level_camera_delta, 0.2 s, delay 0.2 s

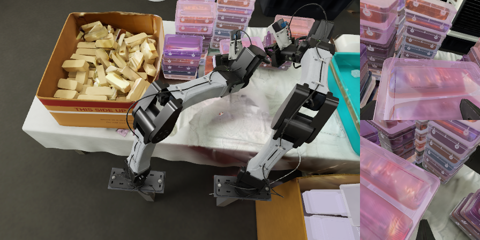R 332 602 615, -49 54 68, 77 -9 63, 0. L 207 594 588, 10 34 94, 97 -24 -2, 92. Camera 839, 1 89 46, 100 -1 0

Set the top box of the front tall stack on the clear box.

R471549525509486510500 L527548521501506494499
